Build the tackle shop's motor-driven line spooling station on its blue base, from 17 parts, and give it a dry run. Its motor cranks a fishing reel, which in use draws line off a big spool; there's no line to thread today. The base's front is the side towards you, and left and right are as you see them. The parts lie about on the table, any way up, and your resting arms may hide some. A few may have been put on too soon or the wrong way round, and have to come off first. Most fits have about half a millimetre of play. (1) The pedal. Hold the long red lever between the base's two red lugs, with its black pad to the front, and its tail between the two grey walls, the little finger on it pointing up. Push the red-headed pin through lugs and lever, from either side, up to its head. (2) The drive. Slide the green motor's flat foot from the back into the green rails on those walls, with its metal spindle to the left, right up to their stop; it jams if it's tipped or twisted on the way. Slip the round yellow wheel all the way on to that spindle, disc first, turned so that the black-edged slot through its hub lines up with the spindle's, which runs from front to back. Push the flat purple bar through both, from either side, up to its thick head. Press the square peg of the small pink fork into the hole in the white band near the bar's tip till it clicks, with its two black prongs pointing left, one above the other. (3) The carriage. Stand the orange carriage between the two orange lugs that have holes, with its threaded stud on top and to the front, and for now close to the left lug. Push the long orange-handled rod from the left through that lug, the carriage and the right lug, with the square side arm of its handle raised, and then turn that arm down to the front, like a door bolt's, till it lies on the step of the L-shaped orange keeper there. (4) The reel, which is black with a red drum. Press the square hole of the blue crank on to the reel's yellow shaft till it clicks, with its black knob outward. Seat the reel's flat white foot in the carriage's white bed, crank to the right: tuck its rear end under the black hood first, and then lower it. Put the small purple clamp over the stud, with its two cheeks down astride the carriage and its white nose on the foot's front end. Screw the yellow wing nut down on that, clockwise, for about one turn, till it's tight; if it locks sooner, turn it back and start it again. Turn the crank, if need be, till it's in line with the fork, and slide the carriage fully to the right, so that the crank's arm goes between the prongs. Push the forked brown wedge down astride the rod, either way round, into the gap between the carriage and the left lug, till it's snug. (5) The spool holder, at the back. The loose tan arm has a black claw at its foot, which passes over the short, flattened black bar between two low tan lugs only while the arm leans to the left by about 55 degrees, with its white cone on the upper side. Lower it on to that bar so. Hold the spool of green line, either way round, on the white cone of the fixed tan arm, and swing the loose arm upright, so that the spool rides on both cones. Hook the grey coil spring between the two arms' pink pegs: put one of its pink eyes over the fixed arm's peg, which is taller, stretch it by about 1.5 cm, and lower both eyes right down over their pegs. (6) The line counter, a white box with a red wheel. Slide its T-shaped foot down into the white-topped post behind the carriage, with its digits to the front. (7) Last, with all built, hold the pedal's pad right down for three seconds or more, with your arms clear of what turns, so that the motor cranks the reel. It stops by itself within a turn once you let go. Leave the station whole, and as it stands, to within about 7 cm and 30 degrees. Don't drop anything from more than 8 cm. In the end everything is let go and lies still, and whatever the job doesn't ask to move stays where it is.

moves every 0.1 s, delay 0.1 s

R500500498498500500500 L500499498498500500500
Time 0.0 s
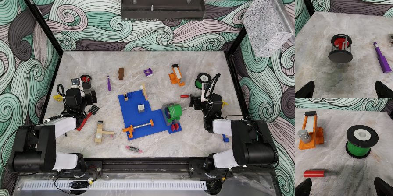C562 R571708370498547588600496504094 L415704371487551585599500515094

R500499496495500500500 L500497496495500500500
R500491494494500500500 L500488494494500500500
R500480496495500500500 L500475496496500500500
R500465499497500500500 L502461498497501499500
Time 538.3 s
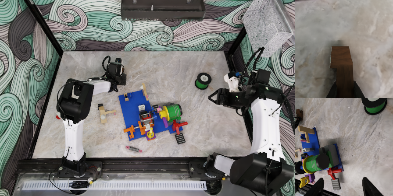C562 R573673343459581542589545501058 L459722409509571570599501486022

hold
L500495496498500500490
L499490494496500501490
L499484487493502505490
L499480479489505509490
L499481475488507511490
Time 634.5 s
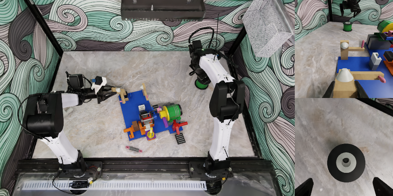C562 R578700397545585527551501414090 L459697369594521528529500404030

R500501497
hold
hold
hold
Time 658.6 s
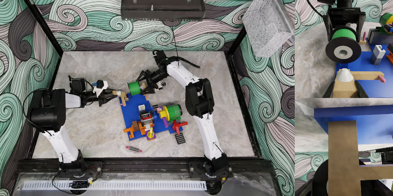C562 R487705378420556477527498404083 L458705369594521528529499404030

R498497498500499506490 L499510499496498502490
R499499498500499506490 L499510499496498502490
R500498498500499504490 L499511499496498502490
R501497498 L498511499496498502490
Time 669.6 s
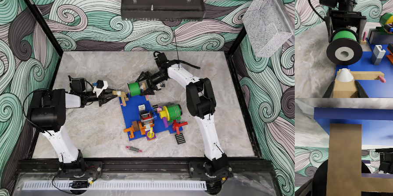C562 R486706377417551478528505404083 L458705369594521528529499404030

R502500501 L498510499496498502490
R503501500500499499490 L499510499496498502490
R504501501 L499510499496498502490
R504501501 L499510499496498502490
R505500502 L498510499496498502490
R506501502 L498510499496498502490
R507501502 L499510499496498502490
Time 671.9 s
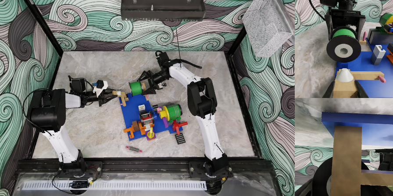C562 R488706378417551479528506404083 L458705369594521528529499404030

R508502503 L498510499496498502490
R508502504 L498510499496498502490
R508503504 L499510499496498502490
R509503504 L499510499496498502490
R508503504 L499510499496498502490
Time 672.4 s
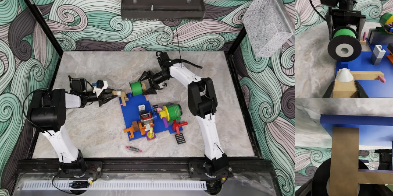C562 R489706378417552478528506404083 L458705369594521528529499404030

R508503504 L498510499496498502490
R508503504 L498510499496498502490
R508503504 L498510499496498502490
R507503504 L499510499496498502490
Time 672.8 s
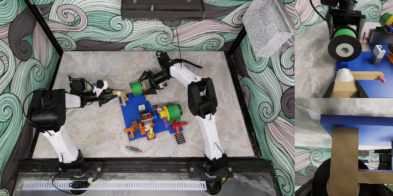C562 R489706378417552478529506404083 L458705369594521528529499404030

R507503504 L499510499496498502490
R507503504 L499510499496498502490
R507503504 L498510499496498502490
R507503504499502498490 L503503501496499507490
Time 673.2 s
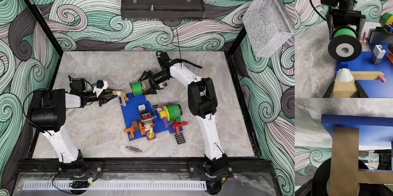C562 R489706378417552478529507405083 L458705369594521528529499404030

R507503504499502498490 L508495502496500512490
R507503504499502498490 L508497501494499516490
R507503504499502498490 L508501498492499518490
R507503504499502498490 L505506496492499519490
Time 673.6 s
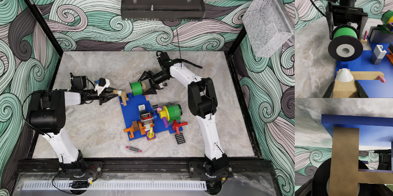C562 R489706378417552478529507405083 L460704370592530527529497404030

R506503503 L503510494490498519490
R506503503 L505508495490498521490
R506503504 L506507496490498524490
R506503504 L507506497490498526490
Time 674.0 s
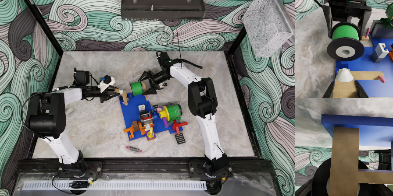C562 R489706378417552478529507405083 L462702370586543525529497404030

R506503504 L507507496490498527490
R506503503 L506507496490498527490
R506503503 L505507496490498527490
R506503503 L504508495490498526490
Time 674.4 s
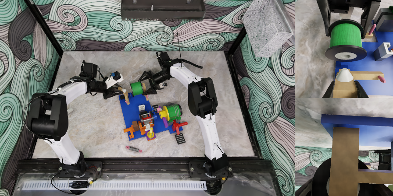C562 R489706378417552478529507405083 L466701372574563522530498404030

R506503503 L503508496490498525490
R506503503 L504507497490498523490
R506503503 L506505499491498522490
R506503503 L504505499492498519490
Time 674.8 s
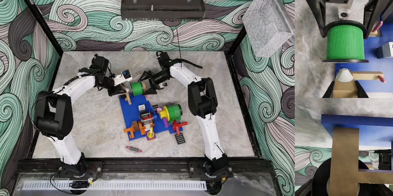C562 R489706378417552478529507405083 L471701373556581517529500404030

R506503503 L503504498493498515490
R506503503 L501504498494498512490
R506503503 L501504498495499511490
R506503503 L501503499495499509490
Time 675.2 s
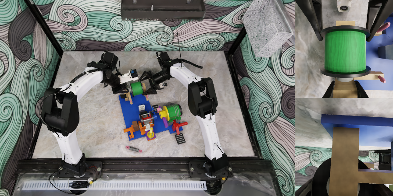C562 R489706378417552478529507404083 L473701373546587514528500404030

R506503503 L502503499496499509490
R506503503 L503502500497499506490
R506503503 L504501501498499505490
R506503503 L506500501499499503490
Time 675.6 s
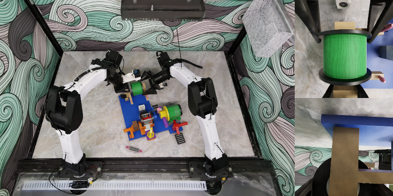C562 R489706378417552478529506404083 L474702374540591512528500404030

R506503503 L506499502
R506503503 L506499502
R506503503 L507498502
R506503503 L506498502
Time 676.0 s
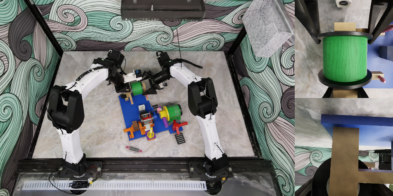C562 R489706378417552478529506404083 L475702374538592511528500404030

R506503503 L506498502
R506503503 L506498502
R506503503 L506498502
R506503503 L506498502
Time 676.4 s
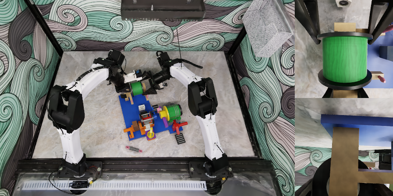C562 R489706378417552478529506404083 L475702374537592511528500404030

R506503503 L505498502
R506503503 L505498502
R506503503 L505498502
R506503503 L505498502
R506503503 L505498502
R503502501500501499514 L502499501500500500514
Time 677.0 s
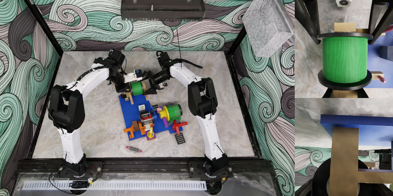C562 R489706378417552478528506404083 L475702374537592511528500404030

R500500499500500500511 L500500500500500500514
R500501499499500500510 L500500500500500500513
R495500495 L500495501
R489501492500497500500 L500491502
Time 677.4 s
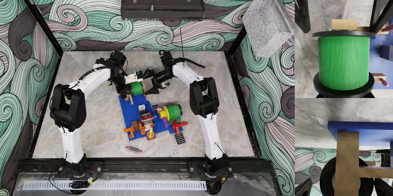C562 R493706380417552481525505403093 L475704373535593509528499404042

R487501491500496500500 L500490502502500498500
R495497489499495500500 L495484498501500498500
R503493487498494500500 L490477494499501499500
R514486496503494501500 L487464492501503499500
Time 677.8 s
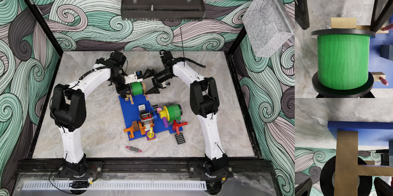C562 R493705380417553480527505404093 L475705373534594508529497404042

R521481503508494502500 L484451493505504499500
R515483504511493503485 L483456485507507502500
R505489498511492503485 L484463477508510504500
R494493491511491502492 L486473470508512506500
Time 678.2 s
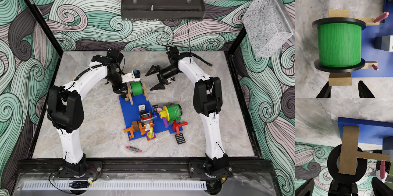C562 R501700383417553482529514405082 L471698370532595507526499404042

R489493490511490502500 L486483465506513508500
R486491491514489502483 L485491462505515509500
R485492491515489502483 L485493460506516510500
R484491492517489503491 L483494460506515509500
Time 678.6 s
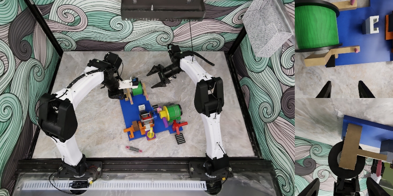C562 R501697382418554483536526410062 L466697358522597505514502401042

R483489493518489503483 L482495460506515509500
R484490493518489503484 L481497462506515509500
R484494493517489503492 L481500463506515509500
R485497493517488503500 L483502463505515507500
